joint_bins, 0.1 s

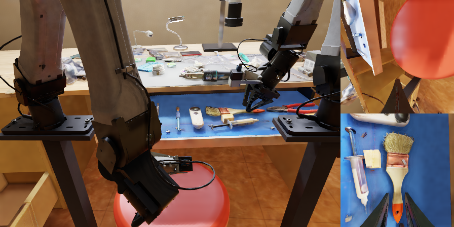R joints 9 99 28 -9 -26 -85, 224 -201 -50, 8 46 -89, 99 7 13, 32. L joints -126 129 50 -39 -36 -48, -32 97 -85, 70 -4 -71, -71 -6 -70, 0. Camera -414 1 270, 88 7 -48, 6 -100 -3

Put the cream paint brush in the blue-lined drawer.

128 128 128 128 128 128 92 128 128 128 128 128 128 0
